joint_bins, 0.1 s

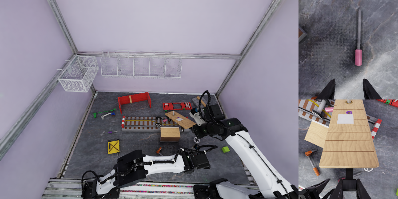R joints 16 73 73 -65 -6 -7, 274 -204 210, 36 23 -90, 42 -90 -6, 20. L joints -78 126 99 -44 -18 -33, 155 -168 55, 36 -23 -90, -65 -75 -7, 41. Camera -51 50 859, 64 1 -77, 3 -100 1

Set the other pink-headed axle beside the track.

128 124 124 128 129 129 0 128 128 127 129 128 128 117
